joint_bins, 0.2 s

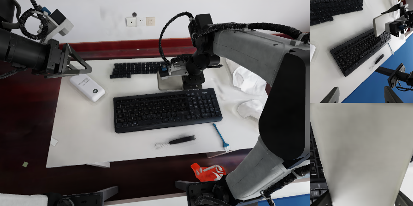R joints 6 110 79 -48 -9 -88, 391 -164 99, 17 17 -97, 98 7 18, 79. L joints 5 98 90 -76 42 20, 336 146 252, 13 -66 -74, -34 -73 60, 58. Camera 72 -9 599, 41 -8 -91, -9 -100 4

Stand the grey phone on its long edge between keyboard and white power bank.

137 115 111 143 123 125 105 123 143 132 127 140 137 147
